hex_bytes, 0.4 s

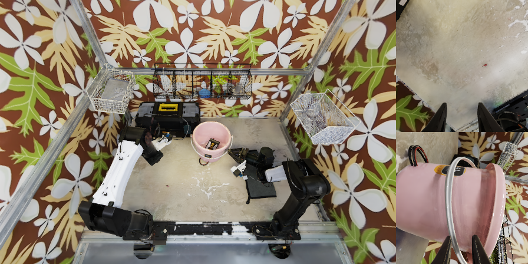R 180 754 476, -87 10 49, -17 -98 -10, 21. L -199 655 378, 1 98 22, 72 15 -68, 36. Camera 894, 0 78 63, 100 0 0

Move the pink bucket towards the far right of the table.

8037D280F7FB8017D8B836D46117F08AE82F476999
